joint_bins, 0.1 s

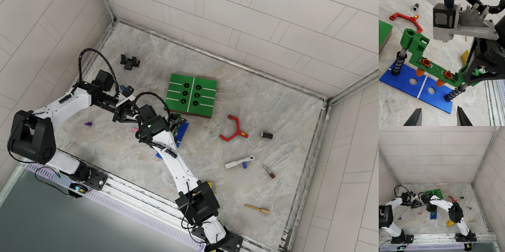R joints 54 121 110 -81 -2 55, 230 23 125, -5 -2 -100, 1 100 -2, 26. L joints 3 97 59 -46 73 54, 294 152 162, 5 -95 -31, -85 -20 48, 33. Camera 128 -128 1012, 24 10 -97, 40 -92 0

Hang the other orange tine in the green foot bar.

128 128 124 132 128 128 0 128 128 128 128 128 128 89
